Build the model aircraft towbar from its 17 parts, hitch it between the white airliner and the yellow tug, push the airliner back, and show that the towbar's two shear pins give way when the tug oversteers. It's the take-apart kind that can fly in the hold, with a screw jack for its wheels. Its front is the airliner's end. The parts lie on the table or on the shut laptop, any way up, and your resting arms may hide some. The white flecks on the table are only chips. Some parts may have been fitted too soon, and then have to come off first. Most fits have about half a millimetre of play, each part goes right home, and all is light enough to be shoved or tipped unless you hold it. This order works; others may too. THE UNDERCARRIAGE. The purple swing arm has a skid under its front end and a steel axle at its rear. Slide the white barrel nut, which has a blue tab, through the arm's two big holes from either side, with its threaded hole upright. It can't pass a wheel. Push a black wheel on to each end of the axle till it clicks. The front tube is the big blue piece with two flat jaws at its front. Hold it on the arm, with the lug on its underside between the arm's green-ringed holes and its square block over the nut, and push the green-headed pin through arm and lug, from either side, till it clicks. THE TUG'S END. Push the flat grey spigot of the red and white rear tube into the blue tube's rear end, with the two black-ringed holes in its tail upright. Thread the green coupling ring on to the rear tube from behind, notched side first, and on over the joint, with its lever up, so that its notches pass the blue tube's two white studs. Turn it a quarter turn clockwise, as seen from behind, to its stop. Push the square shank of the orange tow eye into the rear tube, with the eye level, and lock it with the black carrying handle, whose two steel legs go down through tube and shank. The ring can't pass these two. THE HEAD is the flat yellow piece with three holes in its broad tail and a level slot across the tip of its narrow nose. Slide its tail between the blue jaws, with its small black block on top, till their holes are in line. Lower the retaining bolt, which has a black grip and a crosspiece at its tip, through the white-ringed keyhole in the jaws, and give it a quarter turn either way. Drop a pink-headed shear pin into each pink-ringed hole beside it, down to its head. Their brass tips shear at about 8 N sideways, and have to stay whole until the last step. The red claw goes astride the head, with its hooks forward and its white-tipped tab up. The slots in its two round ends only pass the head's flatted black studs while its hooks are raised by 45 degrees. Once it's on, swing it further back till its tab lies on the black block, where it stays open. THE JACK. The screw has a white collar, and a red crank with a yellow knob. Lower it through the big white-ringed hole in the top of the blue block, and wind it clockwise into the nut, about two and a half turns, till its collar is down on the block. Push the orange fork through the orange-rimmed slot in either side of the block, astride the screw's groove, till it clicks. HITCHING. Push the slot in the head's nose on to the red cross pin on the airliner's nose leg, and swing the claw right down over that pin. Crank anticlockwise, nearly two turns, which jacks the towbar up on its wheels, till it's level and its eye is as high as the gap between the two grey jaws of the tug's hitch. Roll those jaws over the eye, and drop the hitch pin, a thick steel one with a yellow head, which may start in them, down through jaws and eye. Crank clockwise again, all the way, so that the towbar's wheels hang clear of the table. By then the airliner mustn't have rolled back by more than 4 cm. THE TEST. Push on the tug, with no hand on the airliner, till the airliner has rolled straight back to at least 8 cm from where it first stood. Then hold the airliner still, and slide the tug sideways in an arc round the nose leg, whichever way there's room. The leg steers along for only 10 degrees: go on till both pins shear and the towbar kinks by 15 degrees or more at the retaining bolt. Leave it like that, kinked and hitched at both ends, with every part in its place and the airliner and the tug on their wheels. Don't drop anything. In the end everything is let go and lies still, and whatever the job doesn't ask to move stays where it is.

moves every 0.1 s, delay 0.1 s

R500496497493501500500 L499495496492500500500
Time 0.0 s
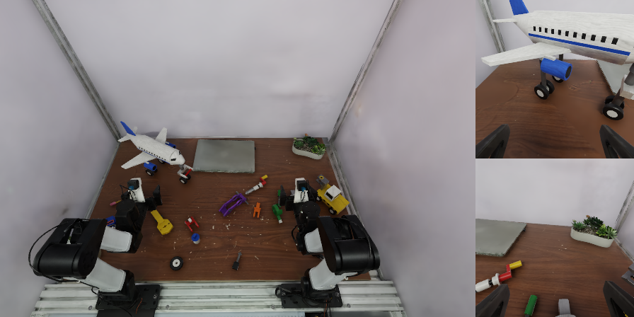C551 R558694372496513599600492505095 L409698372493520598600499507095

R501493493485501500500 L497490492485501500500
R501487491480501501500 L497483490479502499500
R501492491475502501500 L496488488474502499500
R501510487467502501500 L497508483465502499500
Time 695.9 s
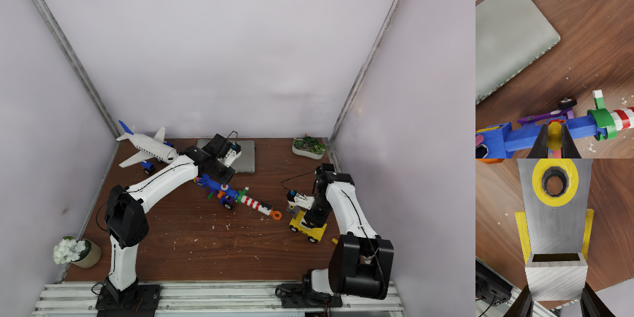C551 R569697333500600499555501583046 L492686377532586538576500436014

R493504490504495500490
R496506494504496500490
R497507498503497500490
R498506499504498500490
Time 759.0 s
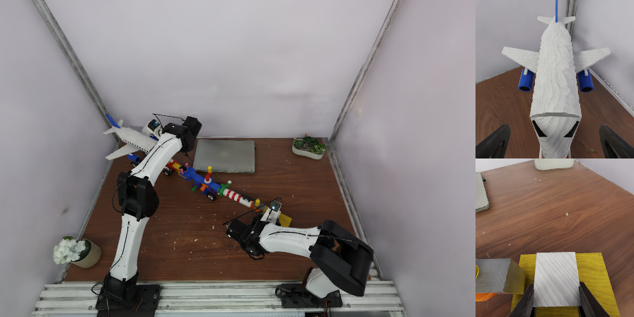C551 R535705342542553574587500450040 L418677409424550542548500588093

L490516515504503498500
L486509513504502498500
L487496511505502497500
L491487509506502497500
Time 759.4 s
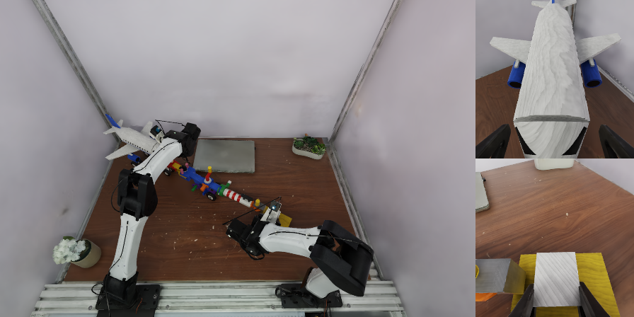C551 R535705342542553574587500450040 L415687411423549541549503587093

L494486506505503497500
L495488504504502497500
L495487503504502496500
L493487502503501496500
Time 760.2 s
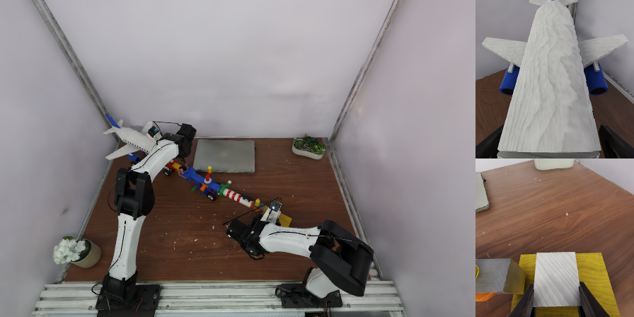C551 R535705342542553574587500450040 L412690413423548541549503587093

L498485500503502496500
L498483500503502496500
L498484500503502496500
L499483500503501496500
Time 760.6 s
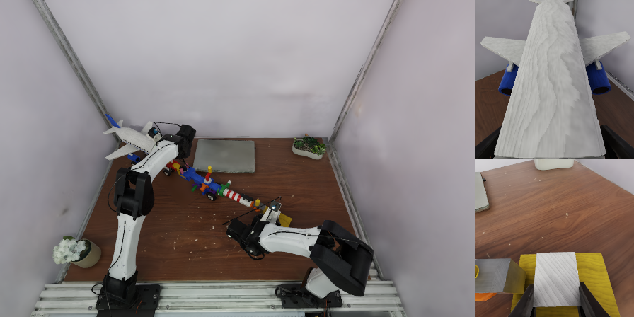C551 R535705342542553574587500450040 L411691413423549541549504587093

L499485500503501496500
L500490500502501497467
L501496501501501498467
L501502500500500500483
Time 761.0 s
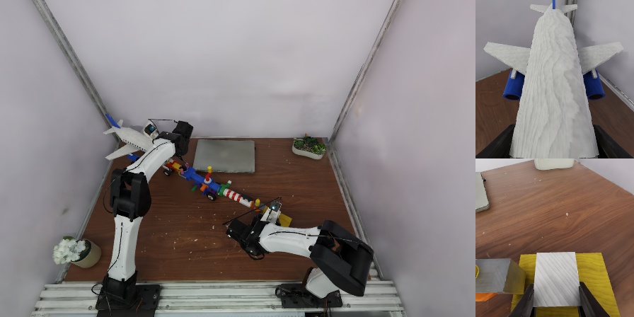C551 R535705342542553574587500450040 L411686413425550543550499587073

L501503500500500500493
L501503500500500500493
L501503500500500500493
L501503500
L501503500
L501503500
L501503500
L501503500
L501502500
L500503500
L500502500
L500502500
L500502500
L500502500
L501502500
L500502500
L500502500
L500502500
L500502500
L500502500
L500502500
L500502500
hold
L500502500
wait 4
R500498501
R499497501
R499496506501498501490
R499496511501497502490
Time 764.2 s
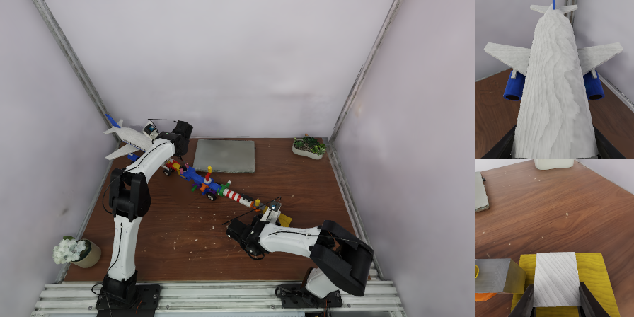C551 R535705342542553573587499451040 L411686413425550544550499587068

R501496519502495503490
R502495525503493504490
R504494530504491504490
R505494533505490503490
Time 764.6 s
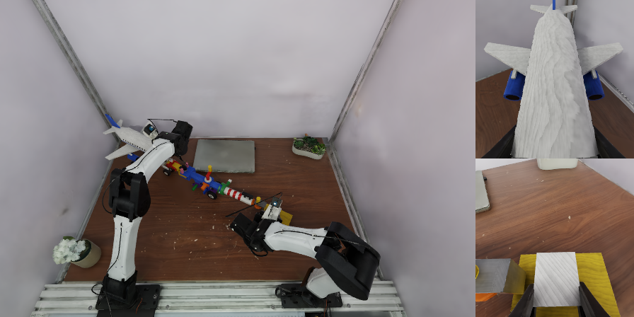C551 R537705347539554574589499454040 L410686413425550544550499587068

R506493535505489503490
R506493535505489502490
R506493535504489502490
R506493534504488502490
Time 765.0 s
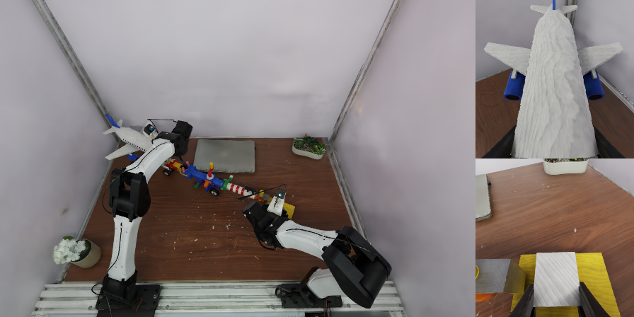C551 R541705355535554577591499459040 L410686413425550544550499587068

R506494533504488502490
R505494532504488501490
R504495531504489501490
R504495530505489501490
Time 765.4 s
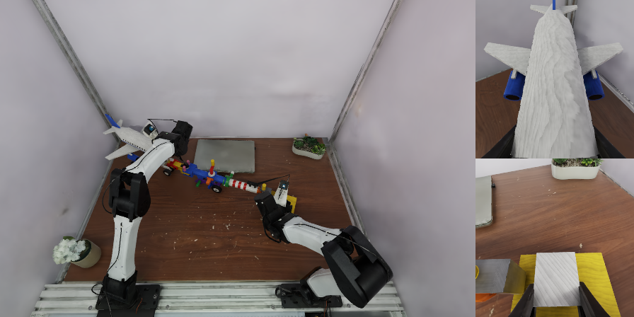C551 R544705363528555578594499467040 L410686413425550544550499587068

R503495530504489501490
R503495530504489501490
R502495530504489501490
R501495530503488502490
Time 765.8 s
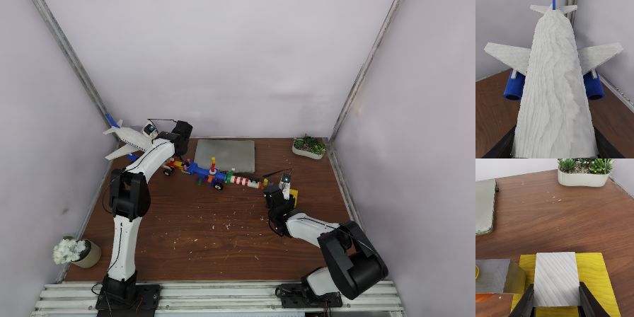C551 R547705370524555580596499473040 L410686413425550544550499587068

R500494530503488502490
R500494531503488502490
R499494530503488502490
R498494527504489502490
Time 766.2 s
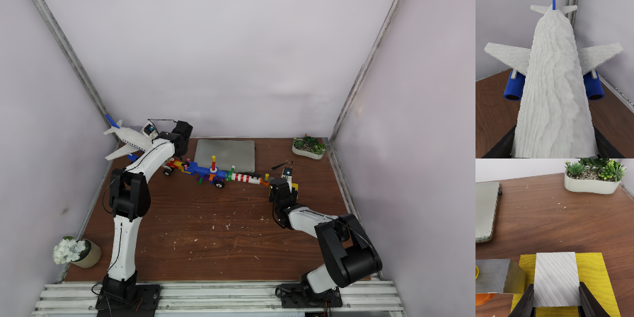C551 R550705379517555581598499480040 L410686413425549543549499587068

R496494523504490502490
R495495517504491502490
R496495516504492502490
R496495515504493502490
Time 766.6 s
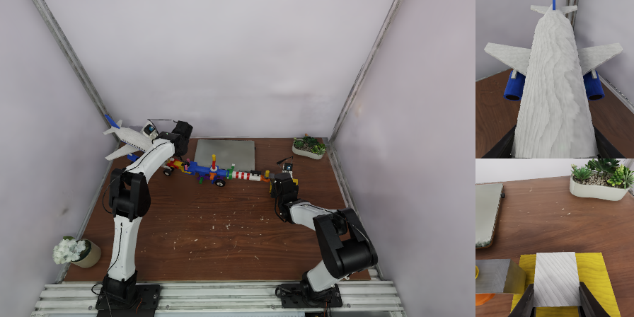C551 R550705382514556582599498484040 L410686413424549543549499587068

R497495517504494502490
R498494517504494502490
R499494517504494502490
R498495514504494502490
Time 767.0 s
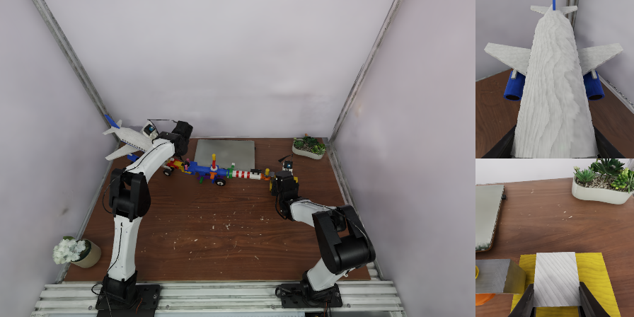C551 R551705385512556582599498486040 L410686413424549543549499587068

R498495512504495502490
R498495510504496502490
R498495509504496502490
R498495508504496502490
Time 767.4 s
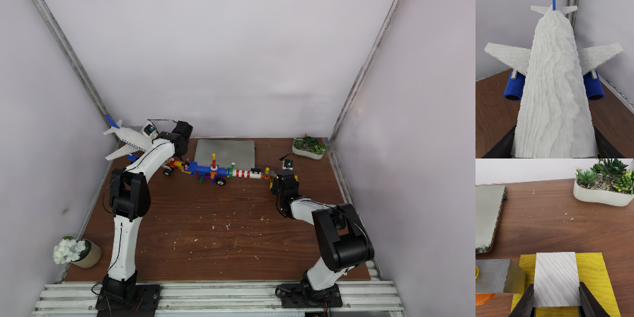C551 R551705386512556582599498487040 L410686413424549543549499587068

R497495508504496502490 L501501501
R497495507504497502490 L501501501
R497495506504498502490
R497495504503498502490 L501501501
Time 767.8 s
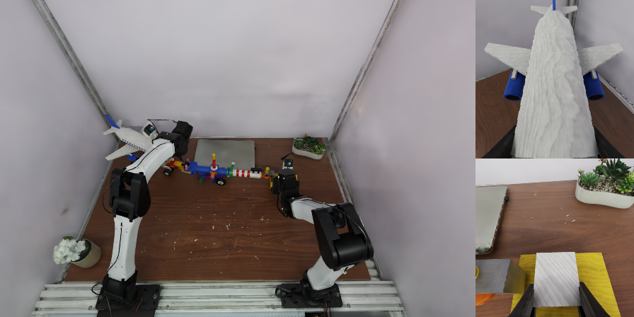C551 R551705387510555583599499489040 L410686413424549543549499587068

R498494503503499501490 L501501501
R498494502 L501501501
R498494502 L502501501
R498495502 L501501501
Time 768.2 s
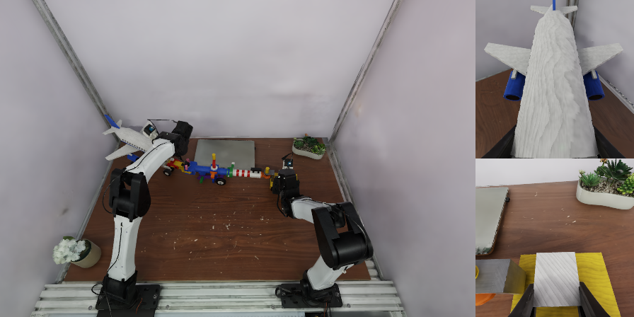C551 R551705387509555583599499490040 L410686413424549543549499587068

R499495502
R500495502
R500495502 L502501501
R500495502 L502501501
R499495502
R500495502
R500493502
R500490502
R499488502
R499486503
R500485505502499501490
R500485507
R499485510502497501490
R500485513502497500490
R499485514502497500490
R499485516503497500490
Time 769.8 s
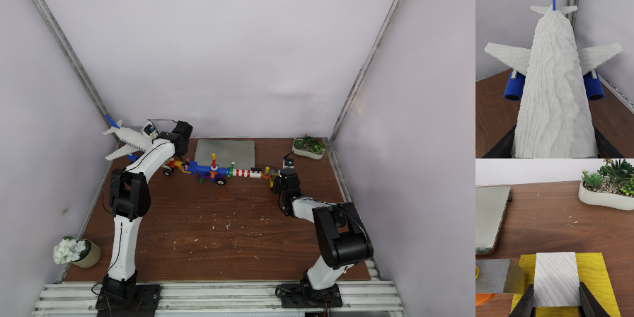C551 R551705388506556583600499493040 L410686413424549543549499587068

R499485517503497501490
R499485518503497501490
R499485518503497501490
R499485518503497500490
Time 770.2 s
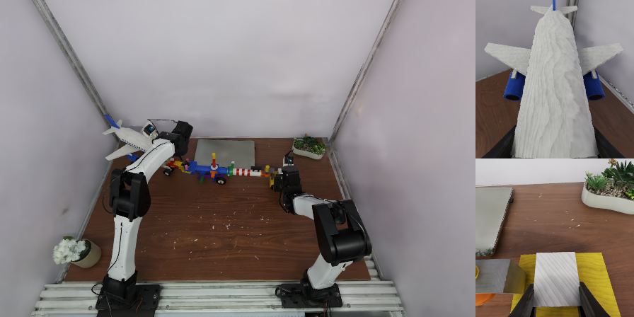C551 R551705391504556583600500495040 L410686413424549543549499587068

R500500500500500500490
R500500500
hold
R502500499
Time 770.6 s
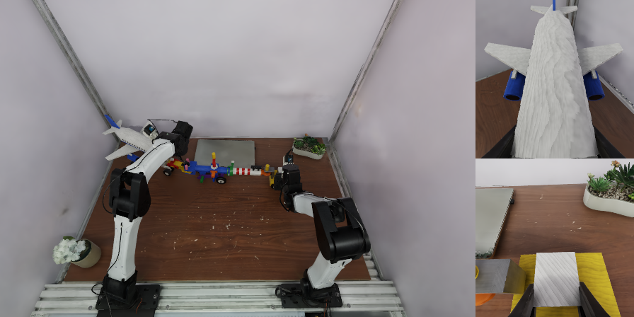C551 R551705392503556583600500497040 L410686413424549543549499587068

R502499499
R501496498
R500493497
R500489497
R500486497
R500486497
R500485497
R500485497
R500486498
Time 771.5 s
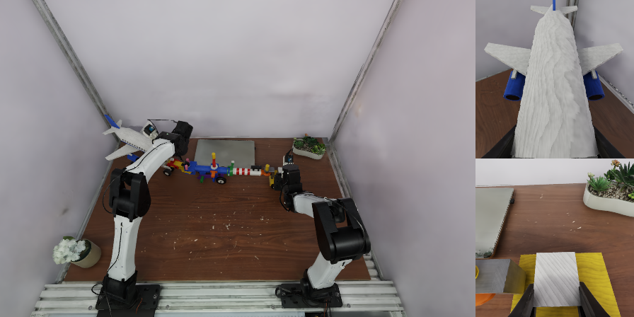C551 R551705392503556583600500497040 L410686413424549543549499587068

R500486498
R500485498
R500485498
R500486500
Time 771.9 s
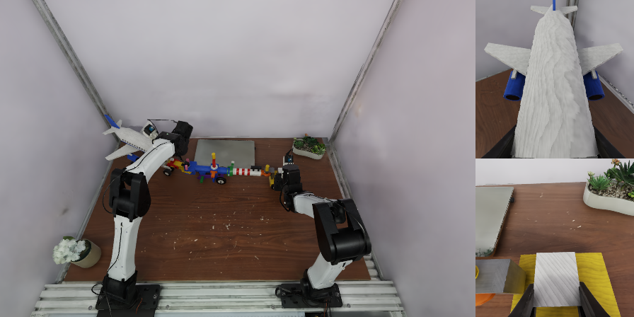C551 R551704391503557582600500497040 L410686413424549543549499587068

R501487503
R501487505503501501490
R501488506504501501490
R501488506504500500490
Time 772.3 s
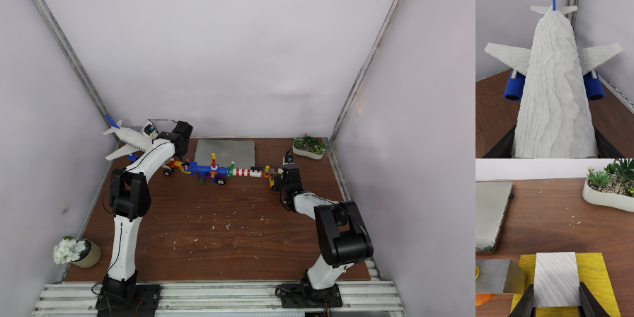C551 R551704390504559580600499496040 L410686413424549543549499587068

R500488506505500500490
R500489506505500500490
R500490506505500500490
R500492506504500500490
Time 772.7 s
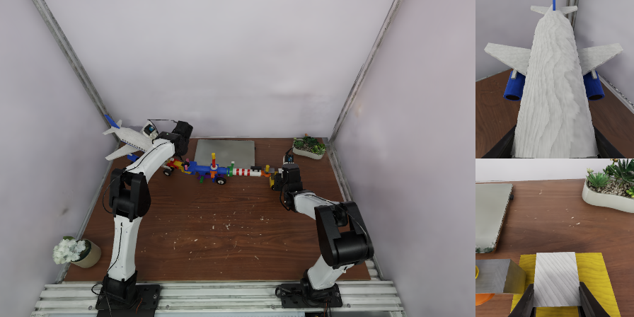C551 R551703390504559581600499496040 L410686413424549543549499587068

R500493505504500500490
R500494504503500500490
R500496503
R499498502
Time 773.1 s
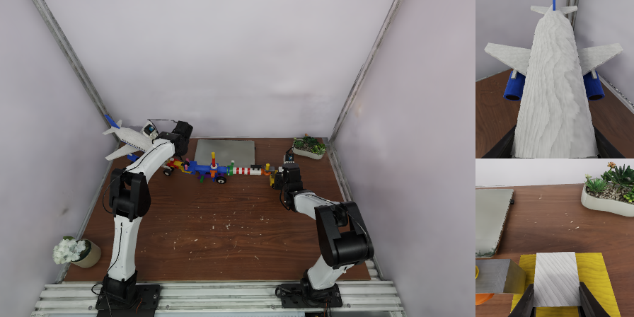C551 R551702391504557582600499495040 L410686413424549543549499587068

hold
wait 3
R499499501502500501490
R499497502504500501490
R499497503506501501490
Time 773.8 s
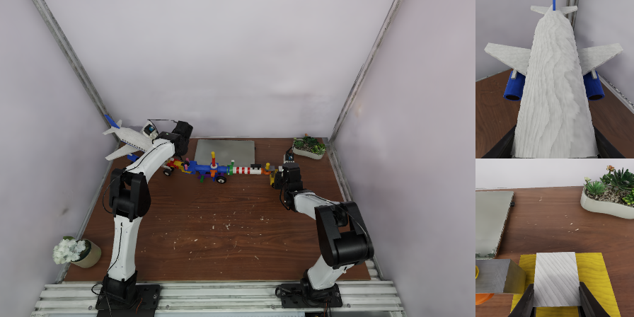C551 R552701392504555583600499495040 L410686413424549543549499587068

R498497502506501501490
R498500501507501501490
R498502499506501501490
R498505498505501501490
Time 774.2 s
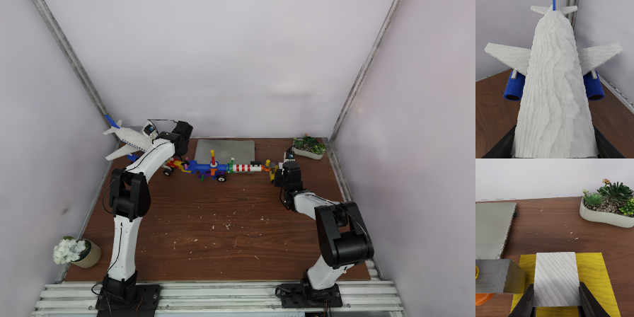C551 R551698393504550586600500495040 L410686413424549543549499587068

R498507497
R498508497
R499509497
R499510496
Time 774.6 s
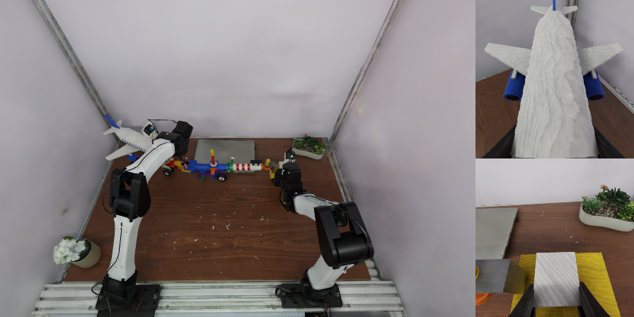C551 R551697394505547588600501495040 L410686413424549543549499587068

R499511496
R499510496
R499507498
R499504501
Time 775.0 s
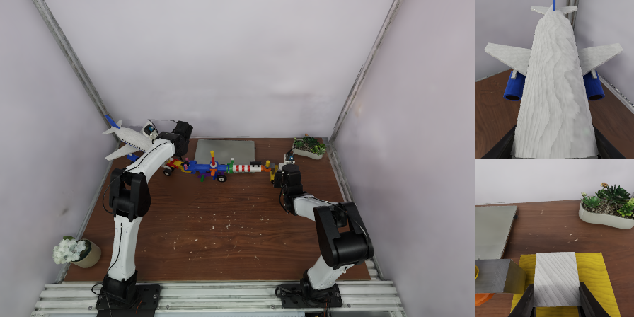C551 R551699392505548588600500494040 L410686413424549543549499587068

R499501502
R499499502
R499497502
R499495503
